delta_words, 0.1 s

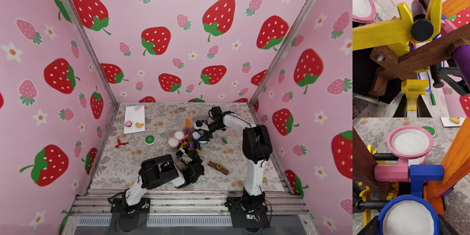R 130 786 491, -78 61 -12, -13 3 99, 69. L 107 828 400, 18 19 96, 53 -84 7, 13. Camera 886, -1 78 63, 100 1 0

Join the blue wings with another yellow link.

R right 5 up 10 near 1 tipaway 1 cw 1 tipright 11 close 41 L right 0 close 13
